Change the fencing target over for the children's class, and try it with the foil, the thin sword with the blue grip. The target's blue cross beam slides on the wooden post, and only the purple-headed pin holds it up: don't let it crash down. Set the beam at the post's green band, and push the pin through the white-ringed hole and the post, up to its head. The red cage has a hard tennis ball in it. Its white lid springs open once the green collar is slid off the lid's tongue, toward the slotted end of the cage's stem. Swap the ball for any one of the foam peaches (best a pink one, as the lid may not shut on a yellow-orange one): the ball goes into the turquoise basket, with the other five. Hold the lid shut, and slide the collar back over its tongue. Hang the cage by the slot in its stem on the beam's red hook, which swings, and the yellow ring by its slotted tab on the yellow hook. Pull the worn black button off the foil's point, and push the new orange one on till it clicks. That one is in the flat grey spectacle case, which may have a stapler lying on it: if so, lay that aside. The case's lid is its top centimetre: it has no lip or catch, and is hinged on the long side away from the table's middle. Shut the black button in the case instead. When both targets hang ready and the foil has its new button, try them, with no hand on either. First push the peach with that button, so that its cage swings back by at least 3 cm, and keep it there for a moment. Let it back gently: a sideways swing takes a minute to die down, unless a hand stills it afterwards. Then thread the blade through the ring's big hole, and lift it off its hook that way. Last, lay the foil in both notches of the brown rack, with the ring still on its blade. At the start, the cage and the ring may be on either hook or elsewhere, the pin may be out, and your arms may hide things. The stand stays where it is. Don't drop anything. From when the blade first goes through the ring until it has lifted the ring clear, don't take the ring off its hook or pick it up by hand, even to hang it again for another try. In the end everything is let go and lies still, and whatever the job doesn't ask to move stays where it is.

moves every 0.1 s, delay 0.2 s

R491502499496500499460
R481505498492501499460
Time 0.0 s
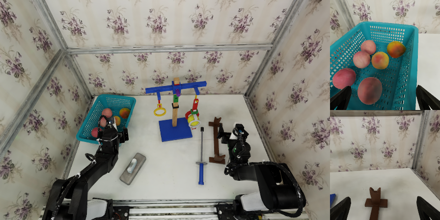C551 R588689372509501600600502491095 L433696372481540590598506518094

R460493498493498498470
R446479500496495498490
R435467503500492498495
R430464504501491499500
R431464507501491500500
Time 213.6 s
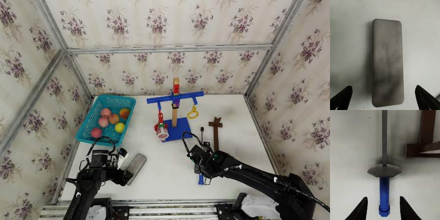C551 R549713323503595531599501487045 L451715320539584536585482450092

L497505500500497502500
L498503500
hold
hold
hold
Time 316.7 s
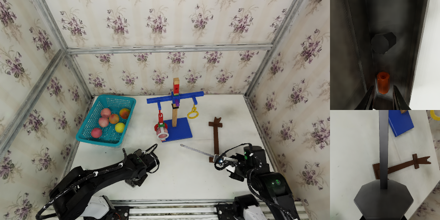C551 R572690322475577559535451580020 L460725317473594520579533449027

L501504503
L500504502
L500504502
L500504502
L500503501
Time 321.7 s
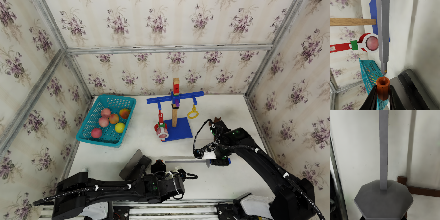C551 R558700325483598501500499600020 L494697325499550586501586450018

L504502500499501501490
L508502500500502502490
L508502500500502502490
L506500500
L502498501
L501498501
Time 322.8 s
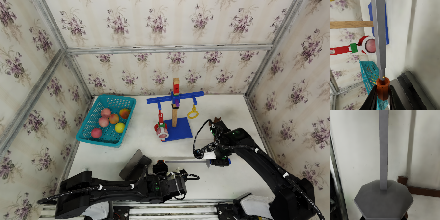C551 R558701325483599501500499600020 L496698325499550586499586450018

hold
L500500500
L501500500500499501490
L503500500
L504500500
L503503500
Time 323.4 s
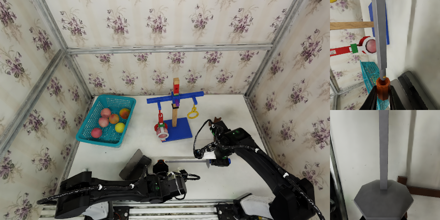C551 R558701325483599501500499600020 L497698325499550586499586450018

L502504499
L503503499
L503503499499500500490
L502502499
L501502499
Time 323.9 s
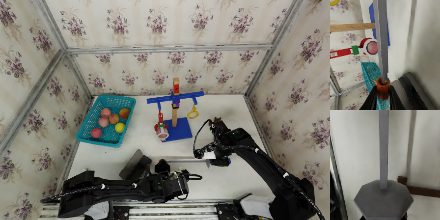C551 R558701325483599501500499600020 L498697325499550586497586450018

L501502500
L501502500
L501502499
L501502499
L501502500
L501502500
L501502499
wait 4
L503501500
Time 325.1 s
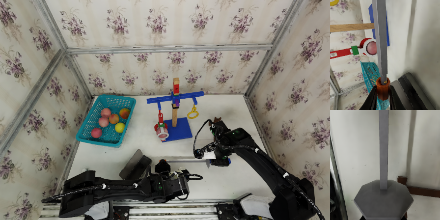C551 R558701325483599501500499600020 L498698325499550586498586450018

L506501500
L506501500
L507500500
L508499499
L508498499
L511497499
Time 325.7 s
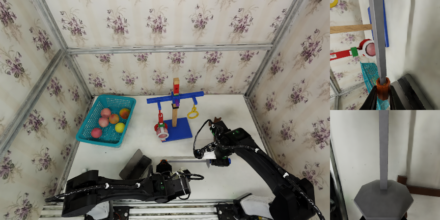C551 R559701325484599501500499600020 L500698325498551586497586449018

R498499500 L513496500501500497490
R498499500 L513496500501500496490
R497499500 L514495500501500496490
R496499501 L516494499501501495490
R496499501 L514495500501500496490
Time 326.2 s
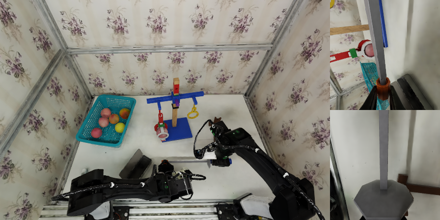C551 R560701325485599501500499600020 L501699325496551586495586448018

R498499501 L512497500501500497490
R497499501 L515496500501500496490
R497499500 L515495500502501496490
R497499500 L517495500502502496490
R496499500 L520494500502502496490
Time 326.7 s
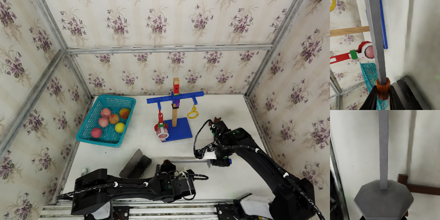C551 R560701325485599501500499600020 L503699325495552585496585448018

R496499500 L520494500502502496490
R495499500 L522493500502503495490
R494499500501499503490 L524492499502503494490
R493499500501498503490 L525491499502503494490
R493499500501498503490 L524490499502503494490
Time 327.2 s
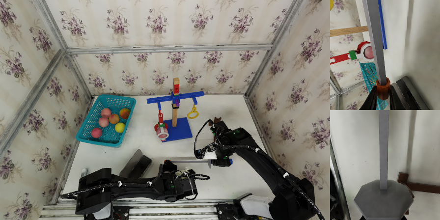C551 R561701325486599500501500600020 L504700325493552585496585448018

R492498501501498504490 L523489499502504493490
R491498501501498504490 L523489499503504493490
R491498501501498504490 L523489499503504492490
R491498501501498504490 L523489499503504492490
R491498501501498504490 L523489499503504492490
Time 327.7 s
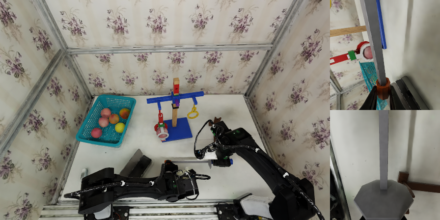C551 R561701325487599500501500600020 L505700325492552585495585447018

R491498501501498504490 L523489499503504492490
R491498501501498504490 L523489499503504492490
R491498501501498504490 L514493499501503495490
R491498501501498504490 L505496499500502498490
R491498501501498504490 L501498499500501500490
R491498501501498504490 L496501500499500501490
R491498501500500504490 L495501499499500502523
R492498501500503504490 L494501499499500502523
R486498494498514504490 L483498489498499503517
R489500489496525500490 L470496480496499504500
R481502480493537500490 L461495471490496500460
R475501476493545501490 L454497468484493497460
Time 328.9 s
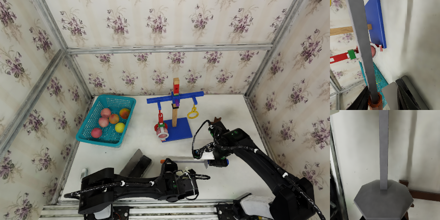C551 R555701323480598499501501600020 L504700325491552585496585447040

R469500474493550501490 L454503477475488491482
R467501472492553501490 L456509485469485488500
R467503473490555500490 L456511494467483486500
R467504475490557500490 L456511499466482485500
R465502479491558501490 L456512500466484486500
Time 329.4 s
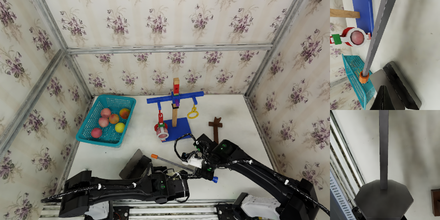C551 R539702309474597495539515591020 L493697318492570571514571431000

R463502481492558501490 L458512500466486485500
R461503484492556501490 L459511501466487484500
R461504489493556500490 L460511499467488483500
R462505497495552499490 L461510498467489482500
R461501502497547499490 L464507498468489481500
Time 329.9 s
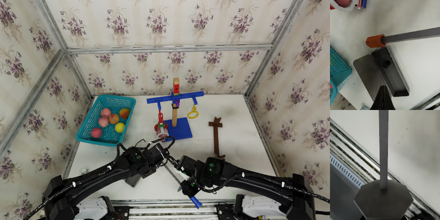C551 R523704291470595490578531554020 L476698325495592538550535421000

R466496519502536501490 L466505501470488480500
R471494533505526501490 L469505504471488480500
R482494543508517501490 L472509504474488482500
R490494547510511500490 L475510504477489483500
R495495547510509500490 L481512501482492487500
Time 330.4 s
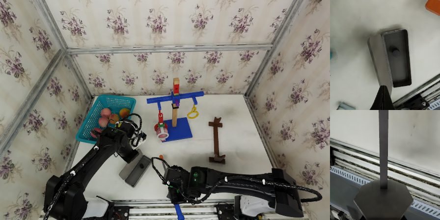C551 R510706285470595488593532518020 L458701332509599506576497435000

R496494547511508499490 L485514500486494491500
R497495538510507499490 L494509494491498494500
R499495530510505499490 L500503492494500495500
R502495524510504499490 L503498491496502495500
R502495522510504499490 L503497491496502495500
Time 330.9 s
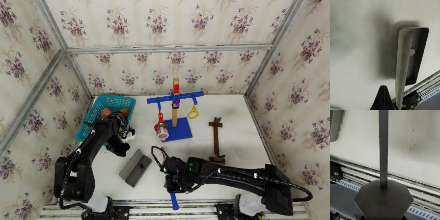C551 R508706295469595491594532512020 L449707337518598491583479448000

R502495522509505499490 L503498491496502496500
R502496522509505499490 L502498491496501496500
R501495521509504499490 L502499492497501497500
R501496517508503499490 L501499494498501498500
R502498513507502498490 L501500495
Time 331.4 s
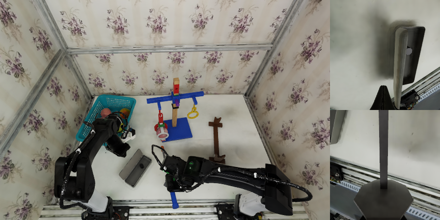C551 R508706297468594492594533511020 L449706336521597489582476448000

R503501508505502498490 L500500497
R503502505503502498490
R502501502
hold
hold
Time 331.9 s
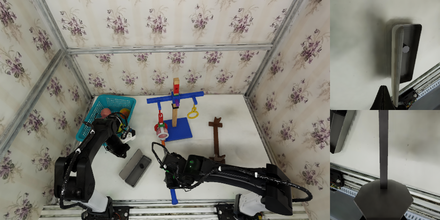C551 R508705300469595499594531512020 L450706335522597487581474447000

hold
hold
hold
hold
hold
hold
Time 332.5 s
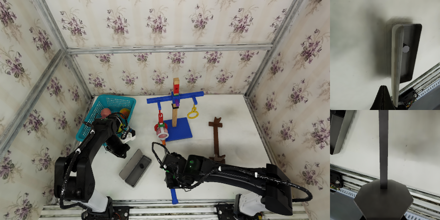C551 R508705301470595500595530511020 L450706334522597487581474447000

hold
L504510501502498500500
L508521502503496500500
L514518495502496500500
L518509492501497501500
L521498494503498502500
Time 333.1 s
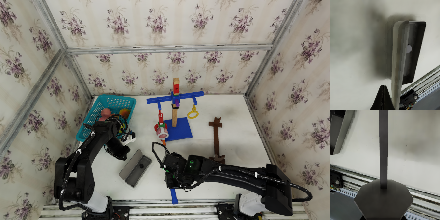C551 R508705301470595500595530511020 L450710332522597486582474449000

L520494495504497503500
L520496495504497504500
L519499495504497504500
L519503496504497505500
L518506497505497505500
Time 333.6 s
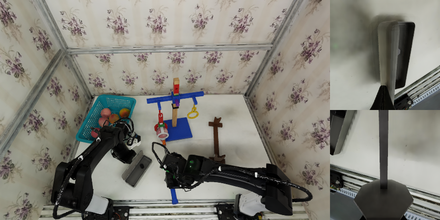C551 R508705301470595500595530511020 L458710328520597489583477449000

L517509498506497505500
L516512500506497504500
L515514502507497504500
L514516504507497504500
L511518502506498505500
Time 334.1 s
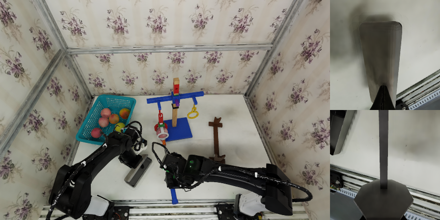C551 R508705301470595500595530511020 L465713324516598492584482448000

L509519501505499505500
L503513498501499505500
L498508495498500505500
L496492494497500505500
L494479492496500505500
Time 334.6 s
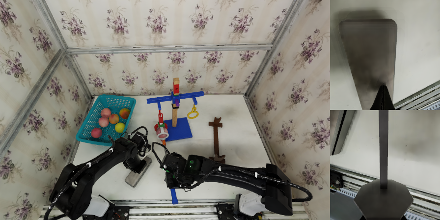C551 R508705301470595500595530511020 L468719321512599494584486448000

L499469500500500503500
L505463511505500500500
L505473511506500499500
L503485506503500501500
L500495502
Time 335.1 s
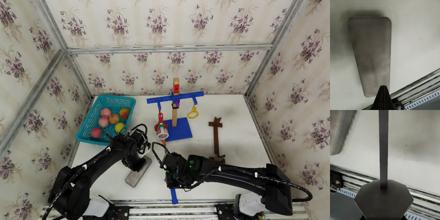C551 R508705301470595500595530511020 L468711321512599493584487448000

L500497502
L501497504
L502497505
L502497505
L502498504
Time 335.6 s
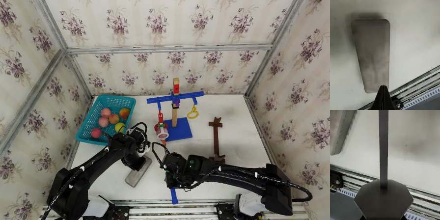C551 R508705301470595500595530511020 L468709321511599494584487448000

hold
L499502500
L499502500
hold
hold
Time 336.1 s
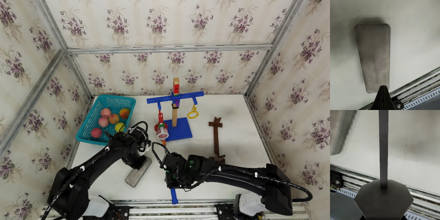C551 R508705301470595500595530511020 L468708322510599495585489448000

hold
L500507512510499499540
L500512523520498499540
L497519515519499500540
L494519503515500501540
L497510502510500500534
L499504503507499499515
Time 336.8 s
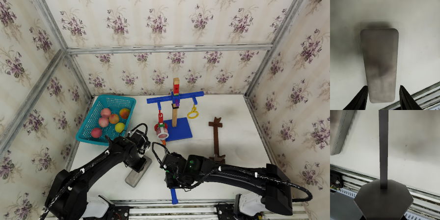C551 R508705301470595500595530511020 L467714324508600505585495447056

L501500505505499499500
L501499504505499498500
L501500502504500499500
L500500502503500499500
L500500501
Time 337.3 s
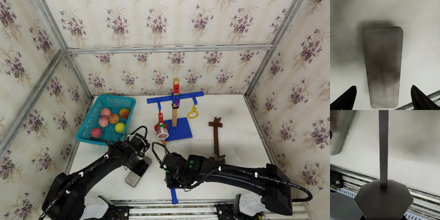C551 R508705301470595500595530511020 L466715324507599509585499447079

hold
hold
hold
hold
hold
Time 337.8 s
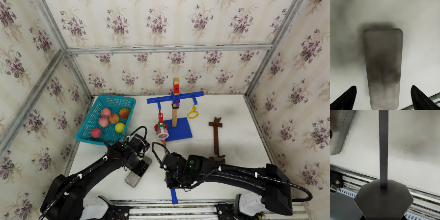C551 R508705301470595500595530511020 L466715324508599512585499447079

L503506504502500499500
L505513508504500497500
L505520508504500497500
L505523507503500498500
L502523502500500500500
L499525498497500502500
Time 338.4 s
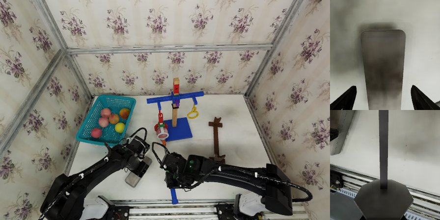C551 R508705301470595500595530511020 L466720325510599514585499447079

L499519497497500502500
L500511498
L501505501
L501503501
L501503500
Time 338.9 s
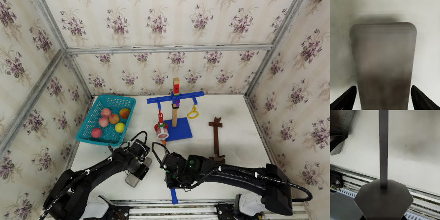C551 R508705301470595500595530511020 L466726324509599513585499447079

L500504499
L500503499
L500502499
hold
hold
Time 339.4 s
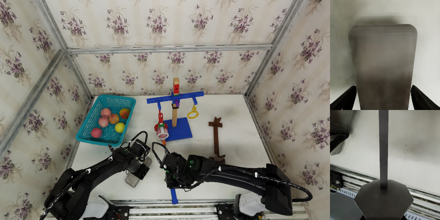C551 R508705301470595500595530511020 L466726324508599512585499447079

hold
L500500500499500500477
L500500500499500500477
L500500500500500500486
L500499501500500500495
